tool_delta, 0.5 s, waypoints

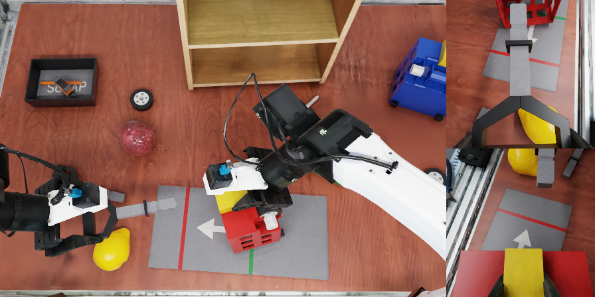R 24 694 188, -61 77 -22, -26 7 96, 30. L -219 706 157, 66 75 10, 17 -1 -99, 76. Camera 855, 0 93 37, 100 0 0

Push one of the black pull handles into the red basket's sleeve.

R508520514487511501470 L503500502499499499459
